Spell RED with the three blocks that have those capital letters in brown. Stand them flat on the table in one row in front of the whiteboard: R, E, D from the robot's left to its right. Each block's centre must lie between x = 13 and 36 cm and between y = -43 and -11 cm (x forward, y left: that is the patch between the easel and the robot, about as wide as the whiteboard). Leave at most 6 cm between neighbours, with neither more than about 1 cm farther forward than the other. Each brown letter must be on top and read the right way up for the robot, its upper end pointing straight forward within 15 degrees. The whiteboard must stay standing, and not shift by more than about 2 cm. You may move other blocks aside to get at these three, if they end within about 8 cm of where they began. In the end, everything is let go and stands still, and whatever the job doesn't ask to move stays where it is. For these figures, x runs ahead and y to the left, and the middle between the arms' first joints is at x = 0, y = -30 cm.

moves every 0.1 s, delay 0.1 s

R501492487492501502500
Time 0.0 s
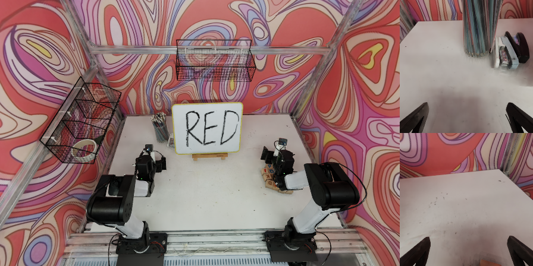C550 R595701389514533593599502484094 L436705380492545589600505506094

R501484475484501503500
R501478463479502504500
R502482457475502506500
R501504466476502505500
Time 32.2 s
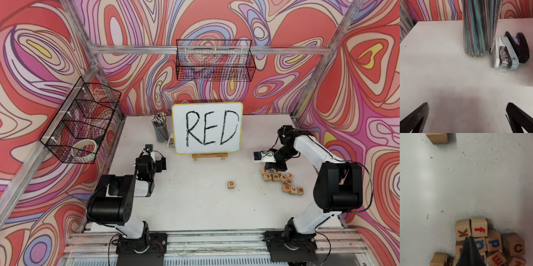C550 R579699359469595499504502600003 L436705380492545589600505506094

R530494507500497502500
R531495506500497502500
R537495509500497502500
R531495506
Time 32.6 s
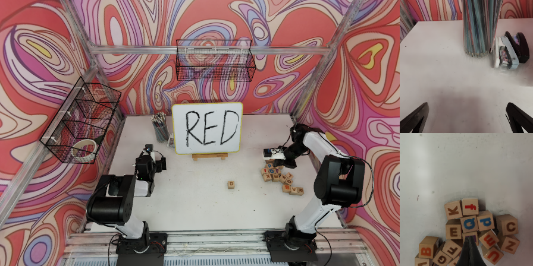C550 R591699363468595500504502600003 L436705380492545589600505506094

R525502504499497501500
R520507502499497502500
R520511503499498502500
R520510504
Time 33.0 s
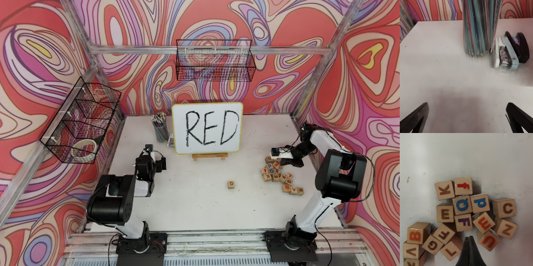C550 R599702365466594499503503600003 L436705380492545589600505506094

R517506506
R511500507
R507501506
R504502504
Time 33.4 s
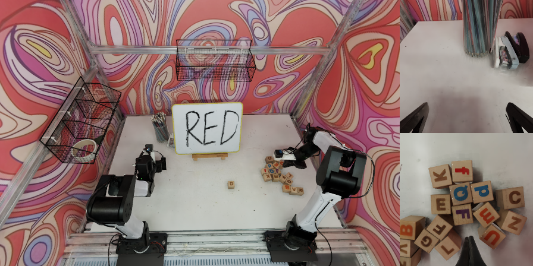C550 R604706365465594498503503600003 L436705380492545589600505506094

R503504503
R502506501
R501508499
R501509497
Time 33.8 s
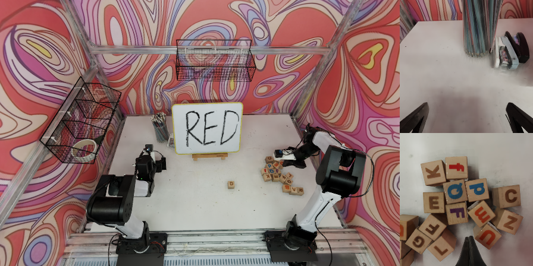C550 R604708367466594500502501600003 L436705380492545589600505506094

R501507497
R501503498
R501500498
R501500497
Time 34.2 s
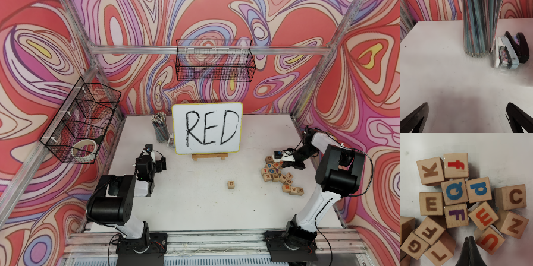C550 R604710367466594500502501600003 L436705380492545589600505506094

R501499497
R501499497
R501499496
R501499496
R501499497
R501499496
R501499496
R501499496
R501499496
R501499496
R500499497
R499499497
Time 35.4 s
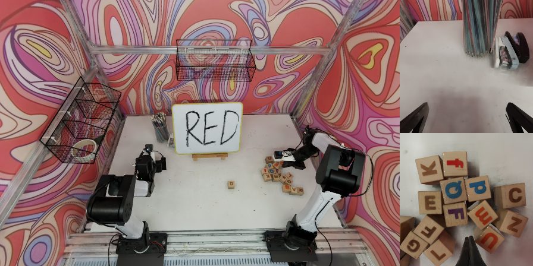C550 R605710367466594500502501600002 L436705380492545589600505506094

R499499497
R499499497
R499507496496500501500
R499516495494500502500
R499521494493500503500
R500521494493501503500
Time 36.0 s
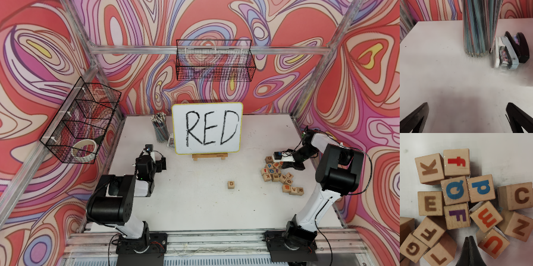C550 R605713366465594497502504600002 L436705380492545589600505506094

R500514496495501502500
R500510498497500501500
R496504497499498500500
R493501496500496500500
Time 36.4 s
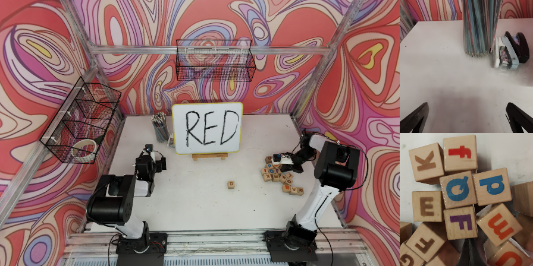C550 R605718365463592492503510599002 L436705380492545589600505506094

R488500496500495500500
R485498496500494500500
R481496498501493499500
R480495498501494499500
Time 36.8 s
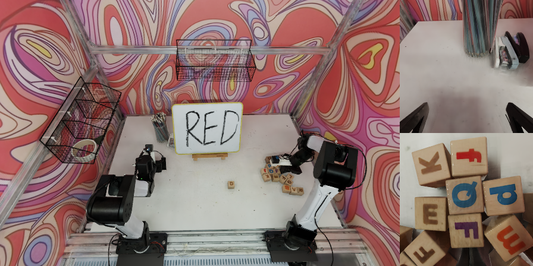C550 R602719363462592489499512599002 L436705380492545589600505506094

R480494499502494499500
R479494498501495499500
R480493498501497499500
R481493499
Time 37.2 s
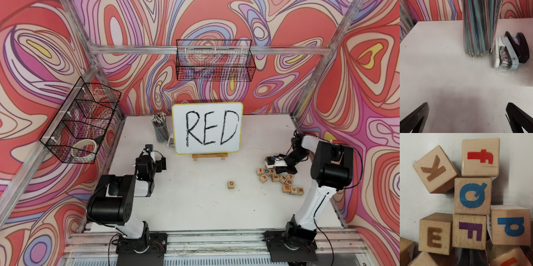C550 R596719362463592486492512599002 L436705380492545589600505506094

R484493499
R486493500
R491492501
R495491502
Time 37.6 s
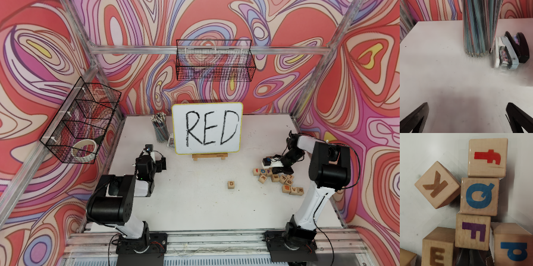C550 R592719362464592485491513599002 L436705380492545589600505506094

R500479502503502499500
R503467503504502498500
R504458498506504495523
R505453494507506493523
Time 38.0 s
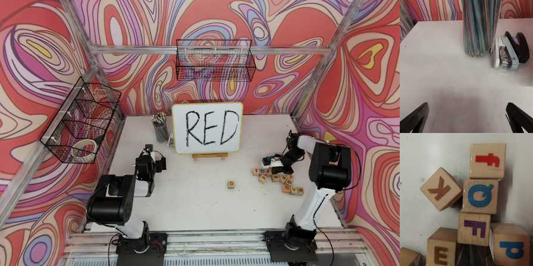C550 R591716361464592486491511599007 L436705380492545589600505506094

R505464486507507491540
R504479480504507491528
R504492478501507492515
R505496486502506492500
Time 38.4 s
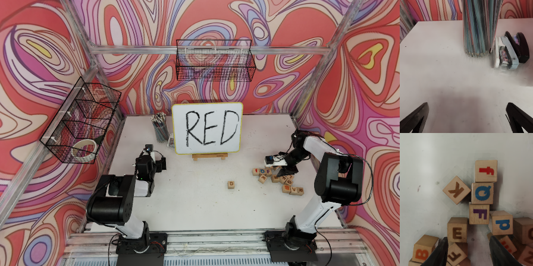C550 R592707358468595495497504600052 L436705380492545589600505506094

R506496494503505493500
R505497500504503494500
R505500503503502495500
R504503503503502496500
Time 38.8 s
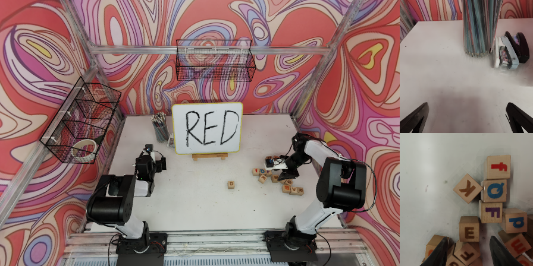C550 R592707354471596496500505600052 L436705380492545589600505506094

R504504503503502496500
R503504503502502497500
R503501504502501497500
R503499504502501497500
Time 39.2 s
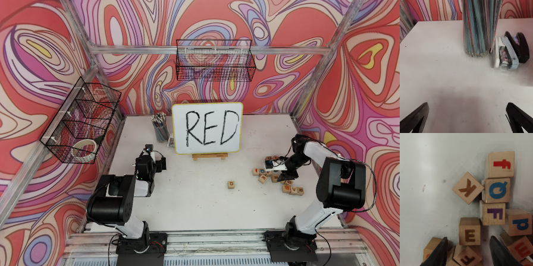C550 R592709354471596496501504600052 L436705380492545589600505506094

R503499502502501497500
R503499502501501497500
R503498501501501497500
R503498502501501497500
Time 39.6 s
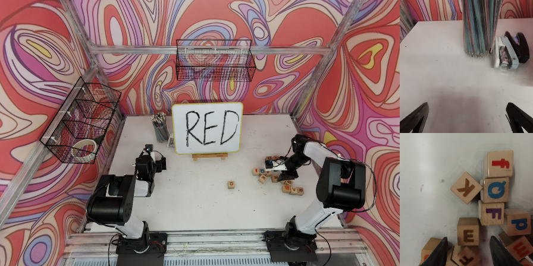C550 R592709354471596497501503600052 L436705380492545589600505506094

R503498502501501497500
R503498502501501497500
R503498502501501497500
R503498502501501497500
R502498502501501497500
R502497502
R501497502
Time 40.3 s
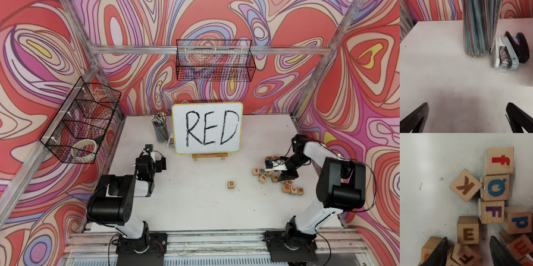C550 R593709354473596497502504600052 L436705380492545589600505506094

R500497502
R500497502
R500497502
R500504501502498500500
R500511500502497500500
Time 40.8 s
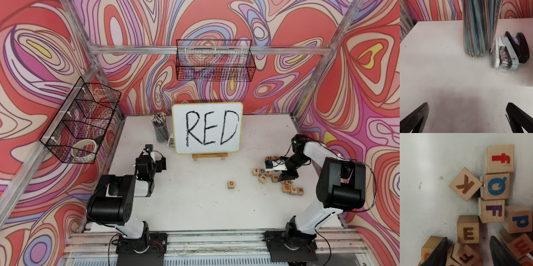C550 R593710354474596497502504600052 L436705380492545589600505506094

R499518500
R500521501
R500520503
R500519503
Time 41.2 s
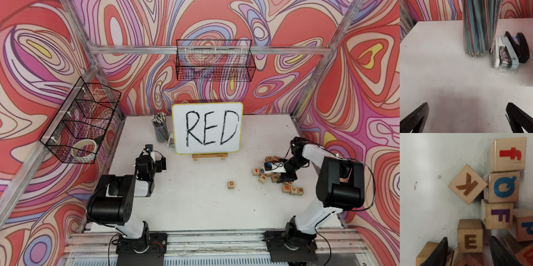C550 R593714354474596497501503600052 L436705380492545589600505506094

R500513503
R500509502
R500506501501498500463
R499505500500498500463
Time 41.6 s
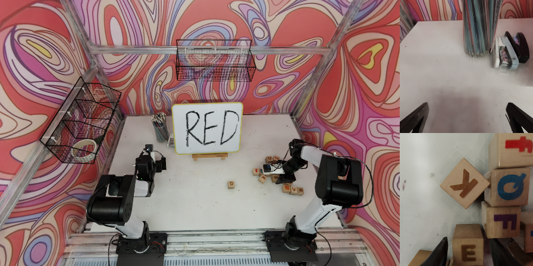C550 R594717354474597498501502600044 L436705380492545589600505506094

R499504499499498500480
R499503499499498500487
R499503499499498500487
R499503499499498500487
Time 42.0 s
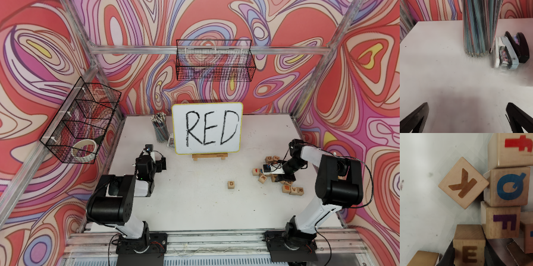C550 R594718355474597499501502600029 L436705380492545589600505506094

R498487499
R497471499
R494456499499505500490
R492445500501513500490
R482448495500521500490
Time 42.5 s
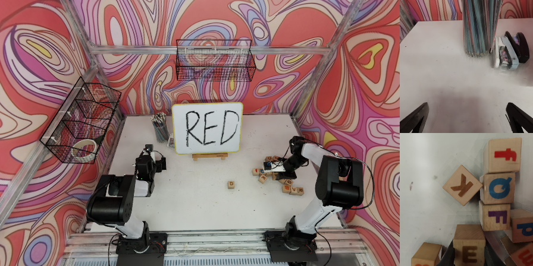C550 R593711355474597499502502600029 L436705380492545589600505506094

R473456492499526501490
R463470491497529501490
R460479492498531501490
R458488493498533501490
